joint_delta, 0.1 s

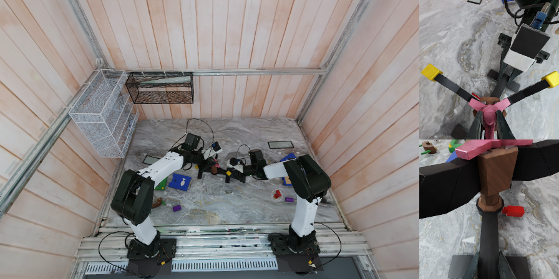R joints 20 112 48 15 -49 -41, 336 -48 26, 15 86 -49, 98 -18 0, 20. L joints -27 98 69 -23 31 33, 348 33 127, 22 -69 -69, -94 -33 2, 16. Camera -117 59 880, 63 -1 -78, -2 -100 0

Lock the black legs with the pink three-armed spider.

R500498501498500499522 L506502504494506505522
